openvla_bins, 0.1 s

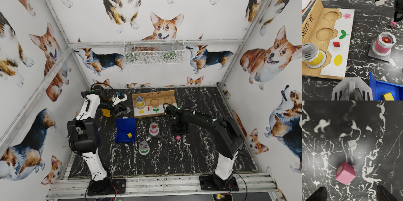R 185 216 881, 15 63 76, 99 -11 -10, 62. L -164 50 861, 79 22 57, 24 75 -62, 8. Camera 878, -1 -64 -77

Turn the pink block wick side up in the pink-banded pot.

127 128 129 117 111 108 175 128 128 128 128 128 128 0
